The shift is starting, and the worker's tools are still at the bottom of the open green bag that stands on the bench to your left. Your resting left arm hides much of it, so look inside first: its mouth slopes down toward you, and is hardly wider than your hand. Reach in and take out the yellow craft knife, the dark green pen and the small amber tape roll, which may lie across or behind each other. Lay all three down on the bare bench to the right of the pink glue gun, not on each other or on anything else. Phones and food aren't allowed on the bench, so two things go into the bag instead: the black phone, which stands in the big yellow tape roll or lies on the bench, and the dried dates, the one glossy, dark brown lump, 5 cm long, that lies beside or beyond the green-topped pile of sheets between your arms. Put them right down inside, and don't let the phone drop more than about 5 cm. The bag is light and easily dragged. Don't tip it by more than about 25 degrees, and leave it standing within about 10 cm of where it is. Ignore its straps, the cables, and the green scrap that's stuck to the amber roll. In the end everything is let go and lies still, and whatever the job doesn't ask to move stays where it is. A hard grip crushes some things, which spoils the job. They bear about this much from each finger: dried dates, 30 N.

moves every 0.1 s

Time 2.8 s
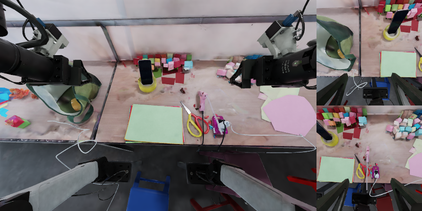C562 R570564301496588548600503502093 L432564302500589545600500501093

L487507503501494498500
L475514506502487497500
L458522510503479494500
L451526510504474492500
L445529511505471490493
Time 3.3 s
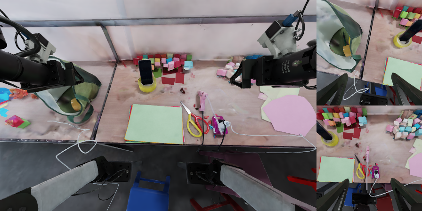C562 R570564301496588548600503502093 L420571305493588547598497521093

L443533512505469488493
L442534514503468487490
L443534514501467486493
L447532514499467488493
L449529513497467490500
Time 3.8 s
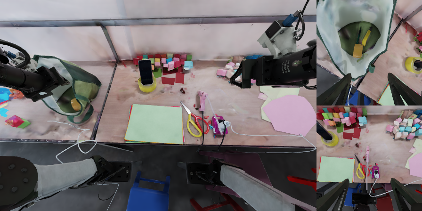C562 R570564301496588548600503502093 L394587311485590542576483563077

L454522513495468494500
L455514515494469498500
L465509513494475502500
L474509509494480503500
L483504505496487503500
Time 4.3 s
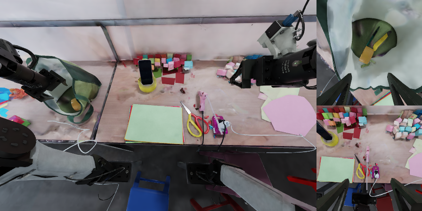C562 R570564301496588548600503502093 L382597315479594525551488585076

L489497505499492503500
L493493505501496503500
L495492506501498503500
L496493507501500503500
L496493507501500503500
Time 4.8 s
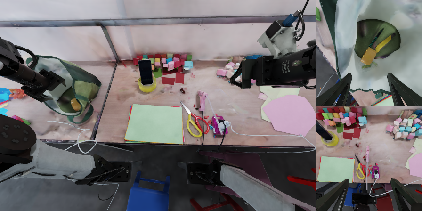C562 R570564301496588548600503502093 L381598315477595523547490588076

L496493507
L496493507
L497493507
L497494507
L497494507
L497494506
L497494506
L497494506
L497494506
L497494506
L497495506
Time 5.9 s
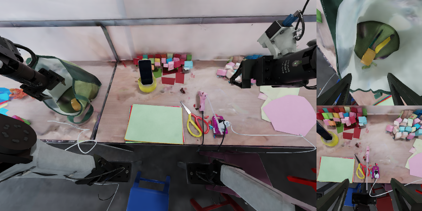C562 R570564301496588548600503502093 L381596316476594524547490588076

L498497504
L499500502
hold
hold
L496507505498504499500
L493513509495508497500
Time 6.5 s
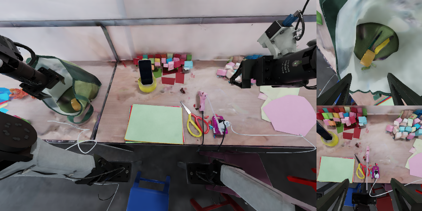C562 R570564301496588548600503502093 L380597317476594523548491587076

L491523512492514495494
L489529513490517494494
L490531513490519493500
L490531512491519493500
L491529510492518493500
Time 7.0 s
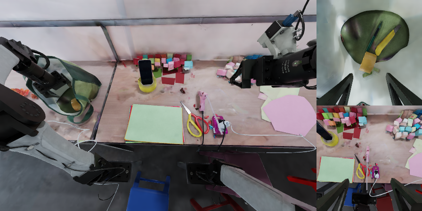C562 R570564301496588548600503502093 L376609323487599511564500577071

L492528507493516494500
L494527505494513495500
L496526502494512495500
L498523499494510494500
L500521498494509494500
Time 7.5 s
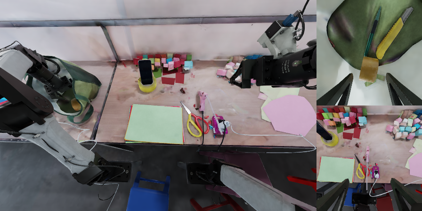C562 R570564301496588548600503502093 L375620324495600501575504567071

L499514498496506496500
L500512497497505496500
L501510495496505496500
L501510495497504496500
L501510495497504497500
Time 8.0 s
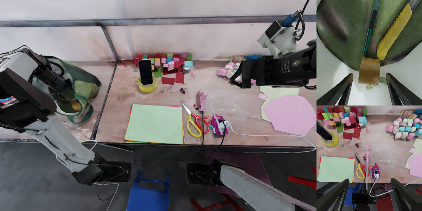C562 R570564301496588548600503502093 L376624324498600496578504562071

L501510495497503497500
L502511494496503496500
L501512494497503497500
L500511496499502498500
L500508496
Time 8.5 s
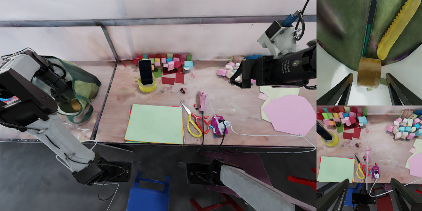C562 R570564301496588548600503502093 L376626323500600493580504560071

L501508496
L501508495498501498500
L501508495498501498500
L501507495
L500507495
L500508495
L500508495
L500508495
L500507495
L500507495
L501507496
L501506496
L501506496
L501506496
L501506496
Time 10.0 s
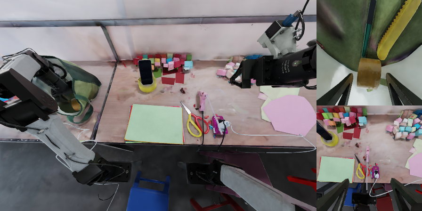C562 R570564301496588548600503502093 L376627323500600492580504560071

L501506496
L501505496
L501503497
L500502497
L500502497
L500502497
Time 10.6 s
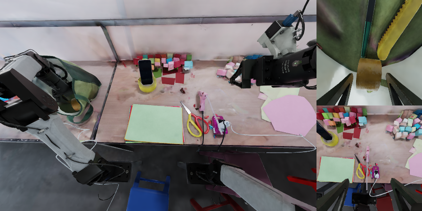C562 R570564301496588548600503502093 L377628322501600491580504559071

L500501498
L500501498
L499501498
L499501498500500499460
L500501498500500499460
L500501498501499499460
